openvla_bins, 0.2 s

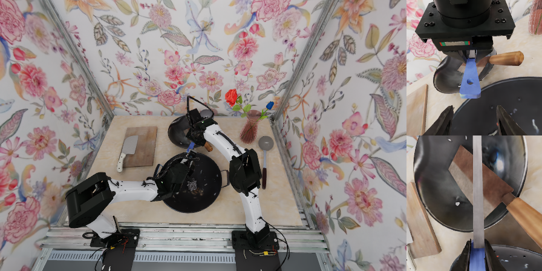R -47 24 925, -22 24 94, 87 49 8, 18. L -80 108 847, 22 -54 81, 86 50 11, 52. Camera 875, 1 -64 -77

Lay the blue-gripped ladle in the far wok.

128 128 128 128 129 128 0 128 128 128 128 128 128 138
